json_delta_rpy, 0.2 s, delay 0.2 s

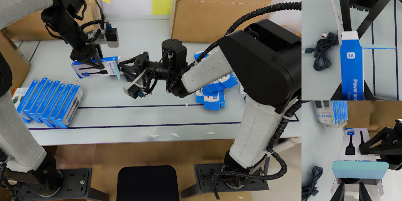R 338 62 139, 30 94 -15, 4 14 99, 21. L 341 136 154, -4 -42 -91, -100 1 4, 22. Camera -75 -8 554, 55 -4 -83, -4 -100 2

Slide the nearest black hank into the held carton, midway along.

{"right": {"position": {"x": 0.5, "y": 4.1, "z": -1.1}}, "left": {"position": {"x": -0.5, "y": 0.0, "z": -0.1}, "grip": 0.21}}
